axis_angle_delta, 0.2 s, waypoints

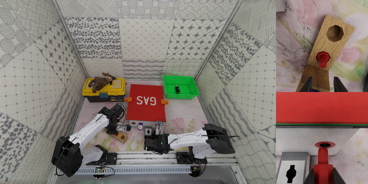R 159 -80 84, 77 -6 -64, -6 -100 1, 25. L 157 223 97, 1 -1 -100, -99 12 -1, 34. Camera -132 80 886, 63 -2 -77, -1 -100 2

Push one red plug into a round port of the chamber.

right position: 0.5 -0.3 -0.1; rotation: -0.18 0.89 -0.42 0.6; gripper: 0.0
left position: 0.0 0.0 0.0; rotation: 0.44 0.88 0.16 0.5; gripper: 3.4
